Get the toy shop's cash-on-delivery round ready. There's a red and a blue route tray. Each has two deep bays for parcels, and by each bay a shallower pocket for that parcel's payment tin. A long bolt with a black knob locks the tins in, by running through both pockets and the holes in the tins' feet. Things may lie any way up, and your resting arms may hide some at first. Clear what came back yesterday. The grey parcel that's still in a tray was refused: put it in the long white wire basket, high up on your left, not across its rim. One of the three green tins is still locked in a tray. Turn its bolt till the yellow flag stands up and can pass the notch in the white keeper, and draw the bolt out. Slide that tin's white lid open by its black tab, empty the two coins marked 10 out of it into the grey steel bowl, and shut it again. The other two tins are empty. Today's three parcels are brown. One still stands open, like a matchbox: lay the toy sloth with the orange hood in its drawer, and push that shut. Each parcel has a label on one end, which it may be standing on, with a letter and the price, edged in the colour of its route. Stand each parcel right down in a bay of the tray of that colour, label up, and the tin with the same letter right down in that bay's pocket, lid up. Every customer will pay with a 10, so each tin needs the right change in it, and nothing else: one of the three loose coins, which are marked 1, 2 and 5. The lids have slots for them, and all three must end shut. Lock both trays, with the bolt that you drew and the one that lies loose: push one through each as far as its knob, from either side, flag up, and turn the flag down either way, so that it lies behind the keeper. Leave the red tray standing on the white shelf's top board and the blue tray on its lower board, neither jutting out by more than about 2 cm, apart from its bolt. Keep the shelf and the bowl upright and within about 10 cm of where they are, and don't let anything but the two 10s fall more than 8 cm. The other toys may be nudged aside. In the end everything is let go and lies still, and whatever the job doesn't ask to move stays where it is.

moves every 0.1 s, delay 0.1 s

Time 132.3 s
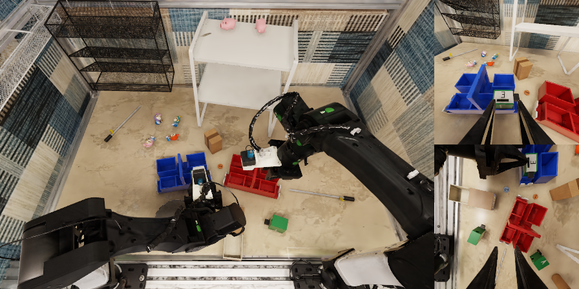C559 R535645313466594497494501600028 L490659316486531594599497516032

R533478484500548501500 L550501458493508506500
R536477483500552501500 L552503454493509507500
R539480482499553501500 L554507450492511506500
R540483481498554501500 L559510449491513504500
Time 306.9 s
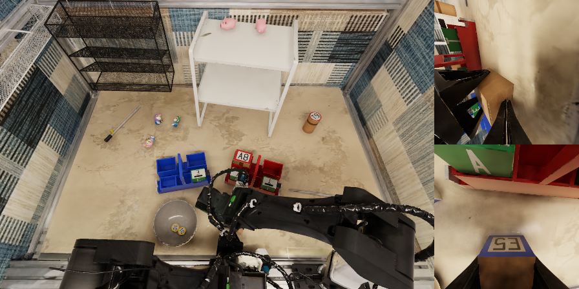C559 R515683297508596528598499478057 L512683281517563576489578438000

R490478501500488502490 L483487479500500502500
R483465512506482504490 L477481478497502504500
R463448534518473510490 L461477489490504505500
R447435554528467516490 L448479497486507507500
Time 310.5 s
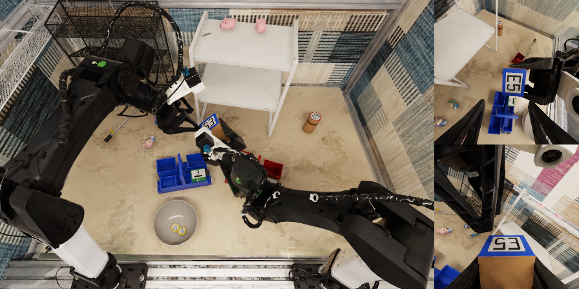C559 R496626341459495591579447532057 L485618340571570510530483406066

R498499500 L505493496500502496500
L502495498
L501497500
L500498500
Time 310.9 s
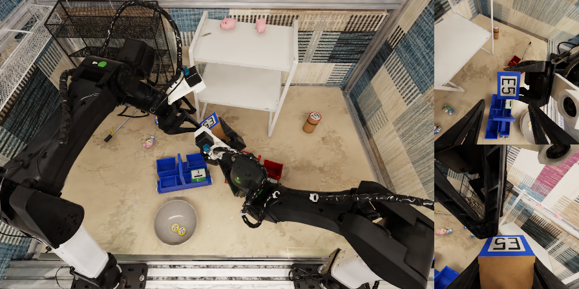C559 R496625342460494591579448532057 L487617339573567508528481406066

R499502499 L499498501
R499502499 L499498501
L499498501
L499498501
L499498501
hold
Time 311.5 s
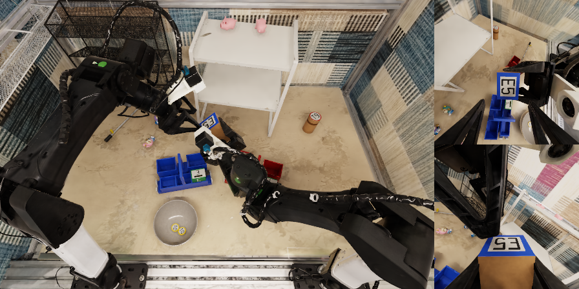C559 R496625342459495591579447532057 L487617339574567508528481406066

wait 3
L501499502
L503499503502499499500
L508502504
L512505504502499498500
L515510503
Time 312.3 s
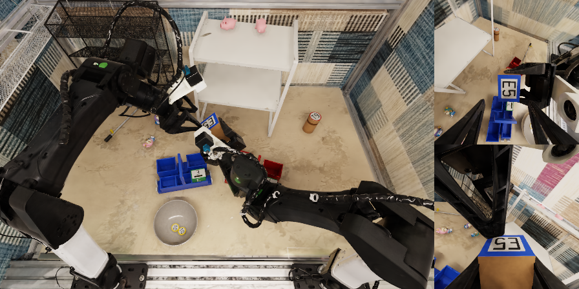C559 R496626342459495591579447532057 L489617340574566509527483405066

L516513504
L511509505
L509508505501497500500
L508509505500497501500
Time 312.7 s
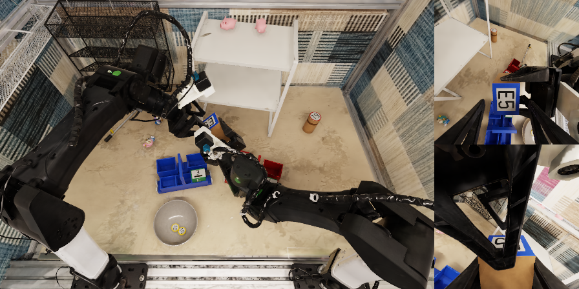C559 R496626342459495591579447532057 L493620340576565509526483405066

L508512504499497501500
L506508503
L504509504
L504509503
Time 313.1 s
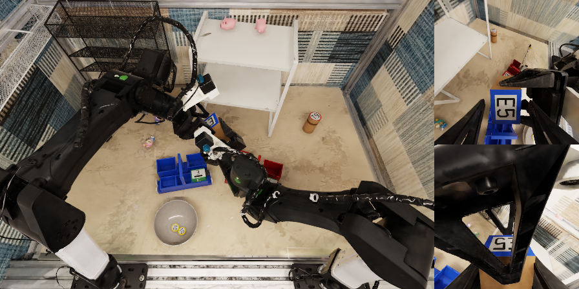C559 R496626342459495591579447532057 L495622340576565509526483405066

L505510502
L504510501498499502500
L503508501
L501506502
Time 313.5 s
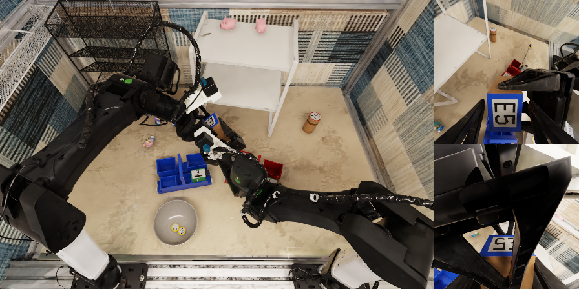C559 R496626342459495591579447532057 L497624339575565509526482405066

L501506502
L500506502499498502500
L500506503499498502500
L500506502
L500505502
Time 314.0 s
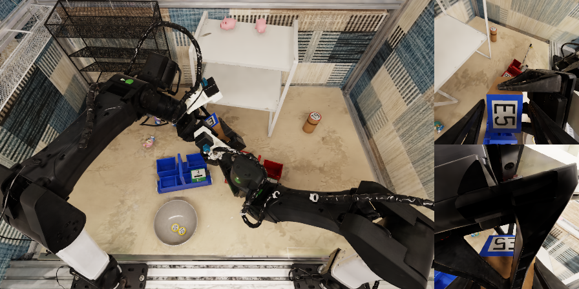C559 R496626342459495591579447532057 L497624339575566509527483405066

L500505501498499501468
L500503501499500500468
L500503501499500500484
L501503499498501500492
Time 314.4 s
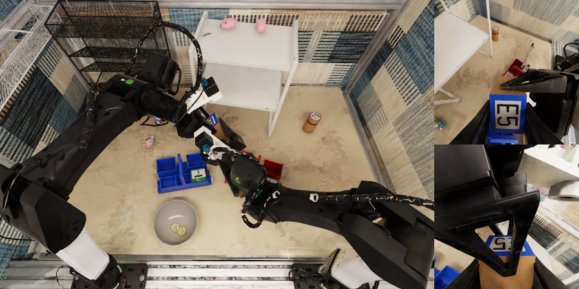C559 R496625342459495591579447532057 L496625340574566511528483406044

L501503499498501500492
L501503499498501500492
L501502499
L501502499
L501502499
L501501498
R500498500
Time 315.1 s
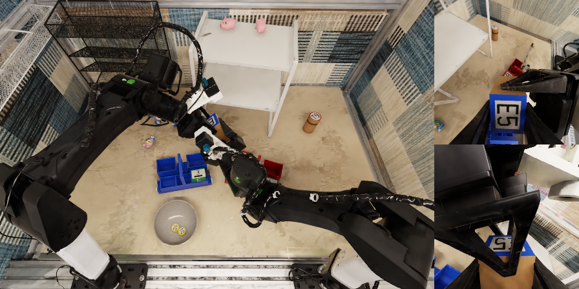C559 R496626342460496591579447532057 L497625340574566510528482406044

R500497500 L500500498
R500497500 L500500498
R500498500 L500500498
R500498500 L500500498
R499498500 L500500498
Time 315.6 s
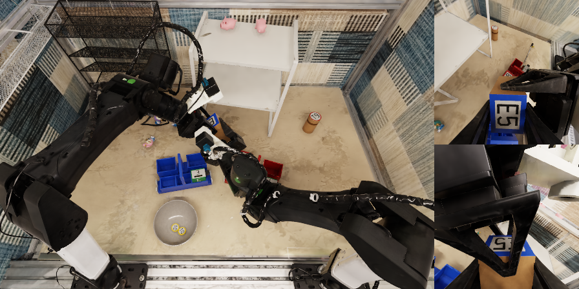C559 R496626342460496591579447532057 L497625340574566509528482406044

R499498500 L500500498
R499498500 L500500498
R500498500 L500500498
R499498500 L500500498
R499498500 L500500498
R500498500500500501516
R500498500500500501516
R504498495500501501511
R508501491499502500500 L501496505504499498490
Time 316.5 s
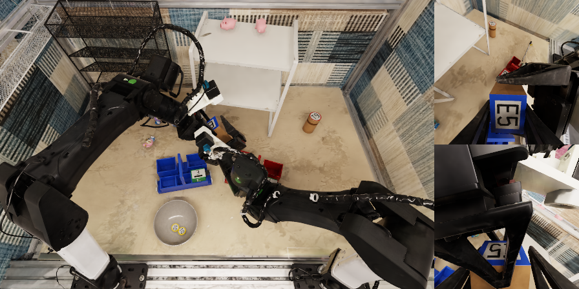C559 R496625342459494591579447532072 L497627338573568506527479406044

R516503477499503500500 L500495507504499498490
R523505464498504500500 L500495507504499498490
R522507461498503500500 L500495507504499498490
R519508467498502499500 L500496505504499498490
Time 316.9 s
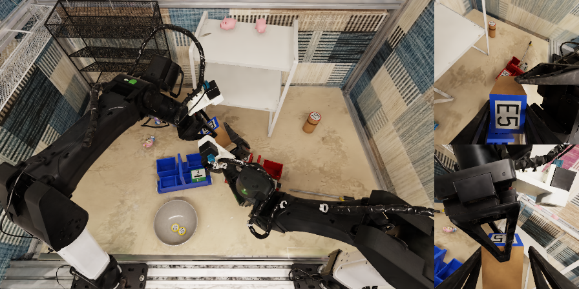C559 R498624333458493590579448533072 L497626338573568507527479406044

R514510482497502498500 L490511499501504506490
R510513493497503497500 L478525492498508513490
R507513499497503497500 L462544494494513523490
R506514500496503497500 L449561500491515530490
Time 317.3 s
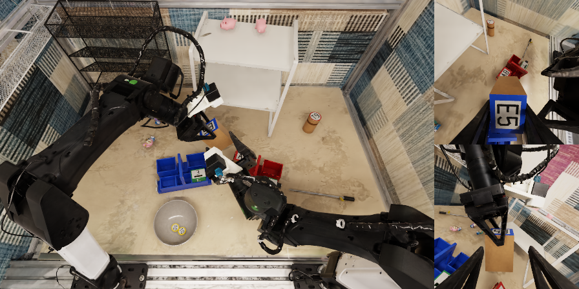C559 R501623327457491590579449533072 L495629338571570504524481405044

R505515499496503496500 L450567508491514530490
R505515499496503496500 L454565508492512527490
R504514499496502497500 L469545501494508519490
R503511500497502497500 L481525496496505511490
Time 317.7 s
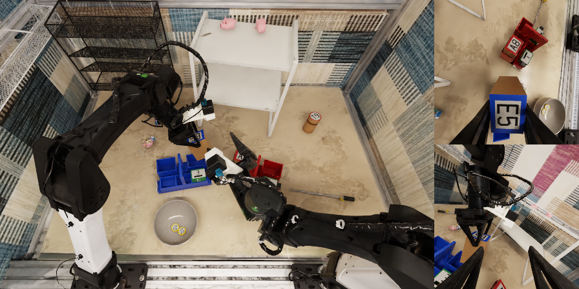C559 R502625327458493591579448532072 L483651343551586490519478404044

R501506500 L488509494497503507490
R500503500 L490505493497502505490
L491505493497502505490
L491505493496501505490
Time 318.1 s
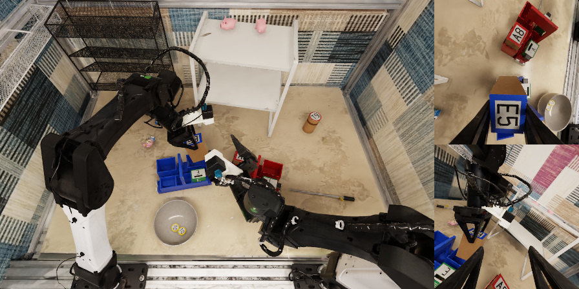C559 R503627327460495591578447532072 L482652343549586490517479404044

L491505493496501505490
L491505493496501505490
L492504495497501504490
L494503497498500503490
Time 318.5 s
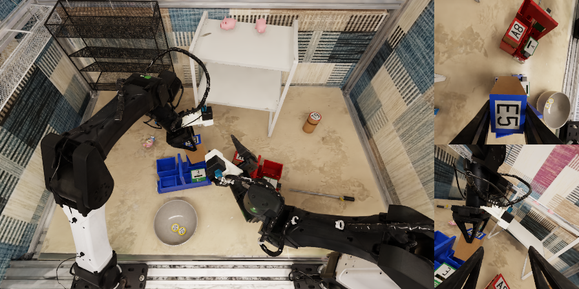C559 R503627327460495591579447532072 L481652341547587488517478404044

L497501499
L499500500
hold
hold
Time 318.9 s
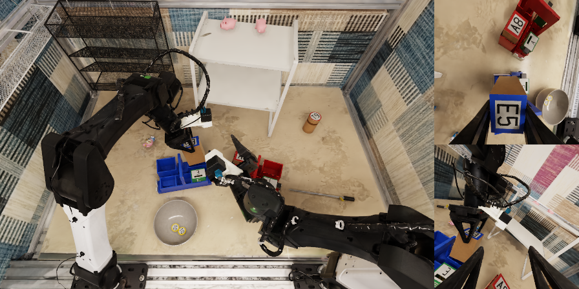C559 R503627327460495591579447532072 L479653341545588486517477404044

hold
L501501503501500499490
L502502504502500499490
L502505505503499498490
L501508506503499498490
L500512503503499498490
L499512501
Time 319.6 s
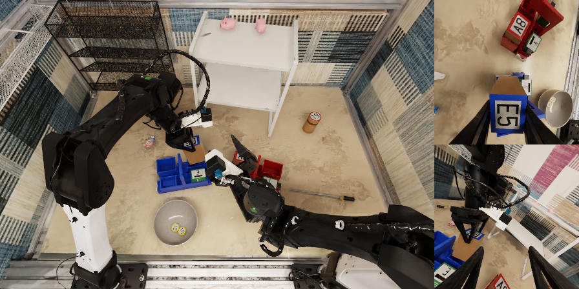C559 R503627327460495591579447532072 L480654342545588488517478404044

L499509498
L500503498501499499490
hold
hold
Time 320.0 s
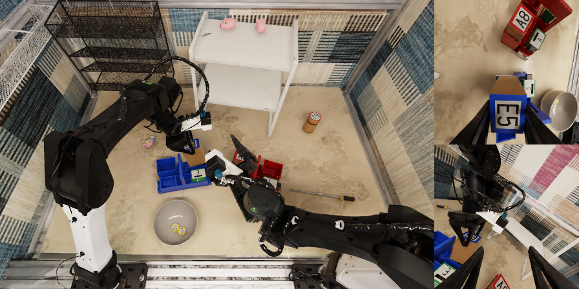C559 R503627327460495591579447532072 L479658342546588488518477404044

hold
hold
hold
hold
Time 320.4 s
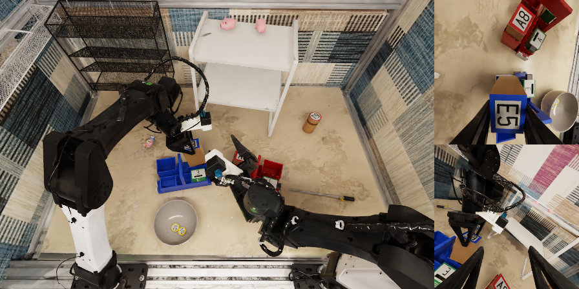C559 R503627327460495591579447532072 L479658342546588489518478404044

L499499499
L498499499
L496499498
L494499498
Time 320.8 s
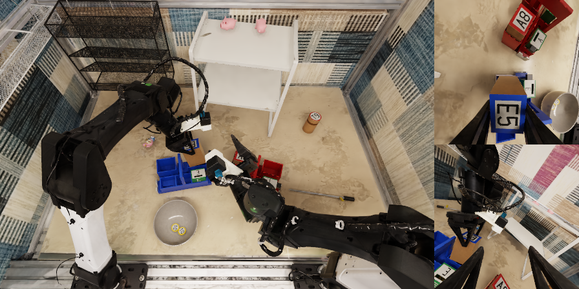C559 R503626327460495591579447532072 L479658342546588489518479404044

L494499498
L493499498
L493499498
L494499498
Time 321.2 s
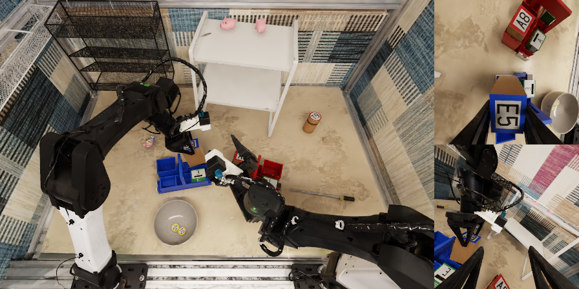C559 R503626327460495591579447532072 L479658342548587489519478404044

L494499498
L493499499
L493500501
L494500503
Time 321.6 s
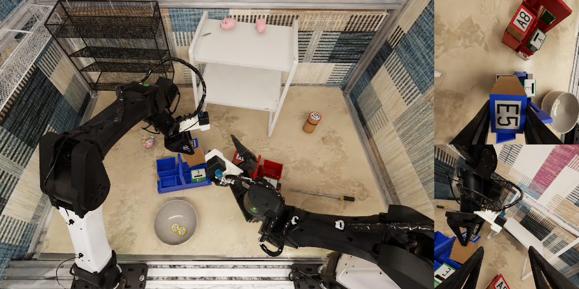C559 R503626327460495591579447532072 L477658342547588490519479404044

L497499503
L498499505
L498499506
L498499505
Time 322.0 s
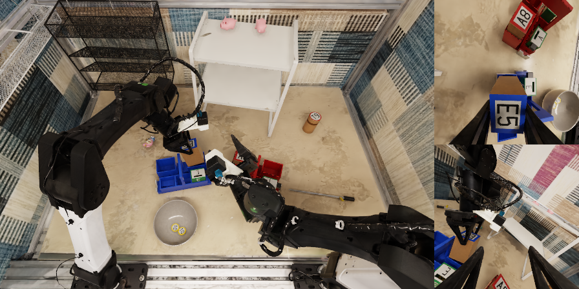C559 R503626327460495591579447532072 L477657342547588490518479404044

L499502505501500501490
L500504506
L501506506502499502490
L501509506503499504490
L502511506505498506490
L502513505506498507490
